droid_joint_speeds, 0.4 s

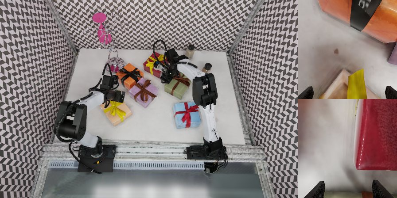R joints 22 134 111 -50 -12 -36, 468 -80 47, 17 28 -94, 87 -50 1, 62. L joints -13 87 43 -16 0 0, 334 228 57, 47 -11 -87, -21 -98 1, 94. Camera -184 20 1004, 46 0 -89, 1 -100 0

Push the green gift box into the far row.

[-0.03, -0.11, -0.19, 0.04, -0.04, -0.20, 0.34, -0.02, -0.17, -0.15, -0.03, -0.01, -0.02, 0.00]
